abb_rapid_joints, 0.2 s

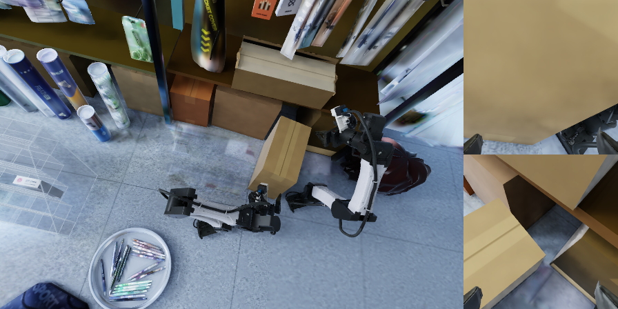R joints -19 58 98 -86 -20 -25, 200 -237 396, 74 11 -66, 21 -97 8, 91. L joints -116 41 20 -24 -60 -69, 50 1 165, 62 -71 -35, -54 -70 46, 92. Camera -118 380 1186, 34 -24 -91, -29 -95 15
T_ROB_R: MoveAbsJ [-19.0,58.1,98.4,-85.6,-19.7,-24.8], vmax, fine, tool0;
T_ROB_R: g_MoveTo 90.9;
T_ROB_L: MoveAbsJ [-116.3,40.6,20.2,-23.7,-59.6,-68.9], vmax, fine, tool0;
T_ROB_L: g_MoveTo 91.8;

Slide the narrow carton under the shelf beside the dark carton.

T_ROB_R: g_MoveTo 91.8;
T_ROB_L: MoveAbsJ [-116.2,40.3,20.4,-24.1,-60.7,-69.5], vmax, fine, tool0;
